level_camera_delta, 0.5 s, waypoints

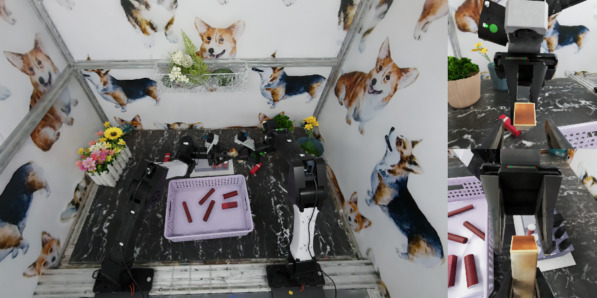R 64 737 573, -84 54 6, 7 0 100, 21. L 26 721 575, 99 -7 -8, -8 -4 -100, 43. Camera 889, 0 77 64, 100 0 0

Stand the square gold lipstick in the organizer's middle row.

R500500500500500500489 L508492501504499498501
